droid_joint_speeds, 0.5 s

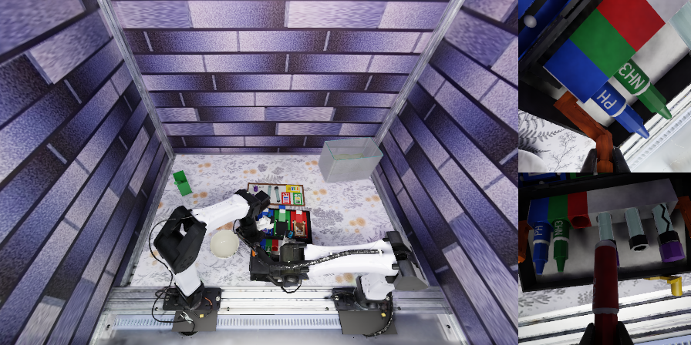R joints 87 95 78 -73 19 100, 71 -15 133, 33 -3 -95, -21 -98 -4, 16. L joints -42 98 68 -69 21 6, 158 86 80, -32 -16 -93, -68 -65 34, 14. Camera -143 68 886, 65 0 -76, 0 -100 0

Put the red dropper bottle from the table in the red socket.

[0.05, 0.11, -0.15, 0.24, 0.05, -0.02, 1.00, 0.00, 0.00, 0.00, 0.00, 0.00, 0.00, 1.00]
